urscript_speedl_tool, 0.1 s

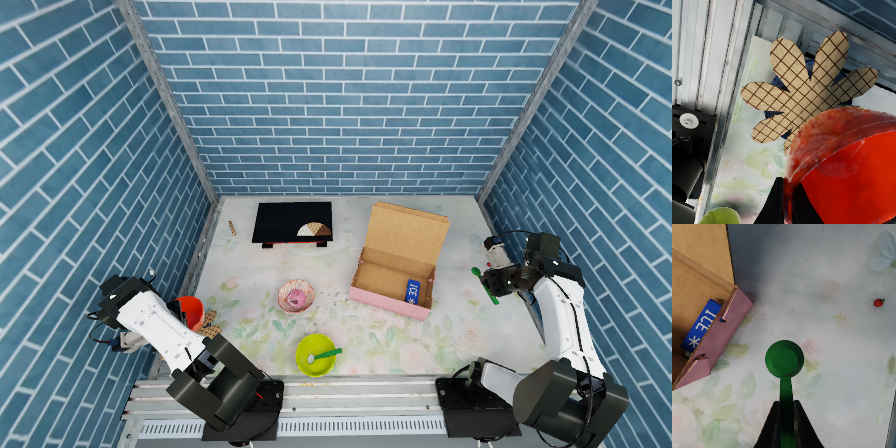R 428 709 389, -13 88 45, 96 1 27, 11. L -378 727 245, -2 99 11, -39 -10 91, 7. Camera 889, 1 77 64, 100 -1 0

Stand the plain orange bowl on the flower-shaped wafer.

speedl(in_tool([0.000, 0.000, 0.000, 0.00, 0.00, 0.00]), a=5) # right
rq_move(255) # right
speedl(in_tool([0.017, -0.026, 0.012, -0.02, 0.02, -0.14]), a=5) # left
rq_move(255) # left
